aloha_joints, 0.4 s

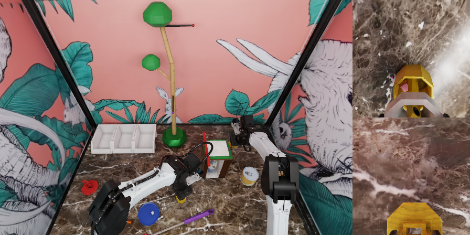R joints -2 131 108 -37 -4 -8, 564 -307 67, 49 6 -87, 13 -99 1, 29. L joints -47 115 92 -61 1 11, 271 3 82, 6 -9 -99, -86 -52 0, 45. Camera -48 15 882, 70 1 -71, 0 -100 -1
[-0.827, 2.000, 1.606, -1.070, 0.012, 0.196, 0.50, -0.026, 2.283, 1.882, -0.643, -0.074, -0.142, 0.32]

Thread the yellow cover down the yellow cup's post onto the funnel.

[-0.827, 1.963, 1.657, -1.130, 0.009, 0.196, 0.00, -0.026, 2.284, 1.882, -0.643, -0.074, -0.142, 0.00]
